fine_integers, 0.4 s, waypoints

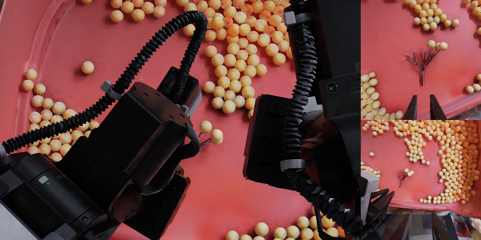R 301 -157 187, 29 13 -95, -13 -98 -17, 27. L 304 -36 71, 35 -25 -90, -51 -86 4, 17. Camera 132 -74 792, 30 2 -95, 1 -100 -1
30055,-15703,18679,-29508,2366,-4278,2727,30438,-3550,7066,28165,-7644,6225,1685

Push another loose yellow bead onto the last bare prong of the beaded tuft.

30054,-15703,18679,-29508,2366,-4278,2800,30436,-3491,8622,27936,-7440,6697,1800
